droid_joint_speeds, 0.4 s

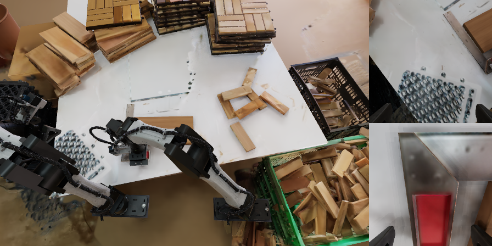R joints 63 134 107 -61 -1 -33, 205 175 20, 0 2 -100, 99 10 0, 84. L joints 64 101 99 -90 36 91, 225 464 235, 52 -28 -81, -46 -89 1, 93. Camera -92 -32 871, 47 3 -88, 3 -100 -2

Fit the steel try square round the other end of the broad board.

[0.08, 0.34, 0.56, -0.22, 0.01, 0.10, 0.11, 0.00, -0.01, 0.00, 0.00, 0.00, 0.00, 0.00]
